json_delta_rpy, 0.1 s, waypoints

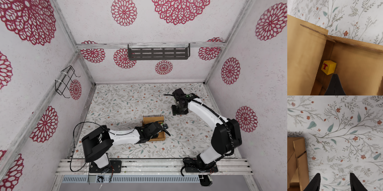R 321 -188 133, 24 1 -97, 6 -100 1, 48. L 241 -23 72, 62 -34 -70, -78 -31 -54, 0. Camera -126 41 891, 63 1 -78, -1 -100 -2

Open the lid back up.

{"right": {"position": {"x": 0.2, "y": 0.6, "z": 0.1}, "rotation": {"roll": 0.0, "pitch": 0.0, "yaw": 0.3}, "grip": 0.54}, "left": {"position": {"x": 6.9, "y": 3.2, "z": 5.8}, "rotation": {"roll": 0.6, "pitch": -0.2, "yaw": 0.2}}}
